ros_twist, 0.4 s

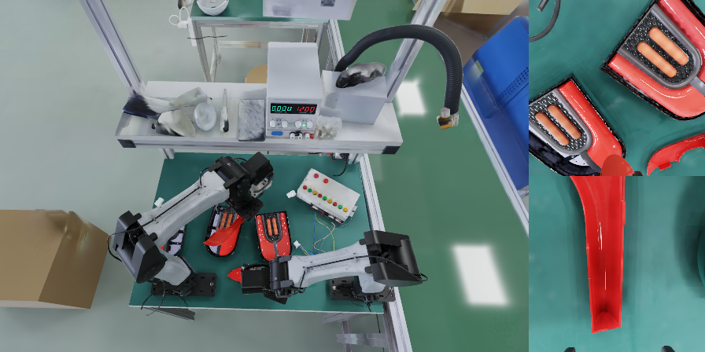R 6 -17 48, 13 -2 -99, 94 -32 12, 49. L 187 86 180, 5 -9 -99, -65 -76 3, 18. Camera -147 31 971, 50 1 -86, 2 -100 1

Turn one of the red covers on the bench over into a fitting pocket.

right_twist: {linear: {x: 0.000, y: 0.002, z: -0.039}, angular: {x: -0.01, y: 0.01, z: 0.00}}
right_gripper: {position: 0.050}
left_twist: {linear: {x: 0.000, y: 0.000, z: 0.000}, angular: {x: 0.00, y: 0.00, z: 0.00}}
left_gripper: {position: 0.013}
